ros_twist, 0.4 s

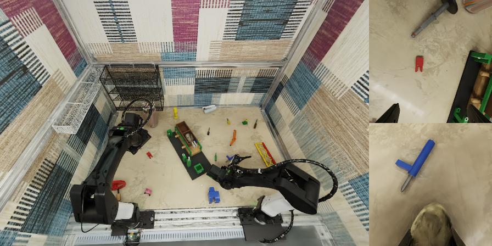R 215 -201 28, 56 -35 -75, -53 -85 -1, 39. L 324 274 187, 39 -4 -92, 64 -70 30, 75. Camera -111 61 889, 62 -2 -78, -3 -100 0

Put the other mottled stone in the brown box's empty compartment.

right_twist: {linear: {x: -0.010, y: -0.009, z: 0.031}, angular: {x: -0.06, y: 0.05, z: 0.00}}
right_gripper: {position: 0.000}
left_twist: {linear: {x: 0.000, y: 0.000, z: 0.000}, angular: {x: 0.00, y: 0.00, z: 0.00}}
left_gripper: {position: 0.075}
